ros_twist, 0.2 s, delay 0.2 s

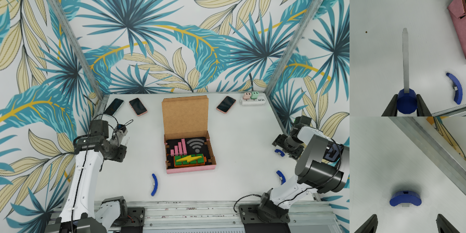R 275 -487 51, 17 -18 -97, -74 -68 0, 73. L 225 306 165, 37 -13 -92, -29 -96 2, 23. Camera -128 65 859, 62 0 -78, -2 -100 -2

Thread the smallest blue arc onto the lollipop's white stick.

right_twist: {linear: {x: 0.004, y: -0.005, z: 0.005}, angular: {x: 0.00, y: -0.02, z: 0.00}}
right_gripper: {position: 0.073}
left_twist: {linear: {x: 0.000, y: 0.002, z: -0.002}, angular: {x: 0.00, y: 0.00, z: 0.00}}
left_gripper: {position: 0.016}
